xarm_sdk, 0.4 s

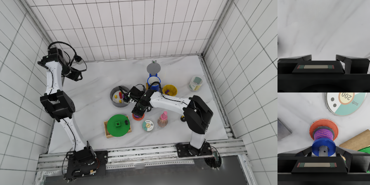R 248 9 69, 14 24 -96, -87 50 0, 53. L 479 385 166, 30 -17 -94, 51 86 0, 56. Camera -121 13 933, 50 -2 -86, -7 -100 -2
right.set_servo_cartesian([248.2, 9.4, 69.4, -179.8, 15.9, -119.9])
right.set_gripper_position(477)
left.set_servo_cartesian([478.7, 385.3, 165.7, 180.0, 20.1, 149.6])
left.set_gripper_position(501)

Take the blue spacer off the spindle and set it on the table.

right.set_servo_cartesian([241.7, 1.3, 121.5, -180.2, 14.6, -120.0])
right.set_gripper_position(442)
left.set_servo_cartesian([478.5, 385.4, 165.6, 179.9, 20.0, 149.5])
left.set_gripper_position(503)
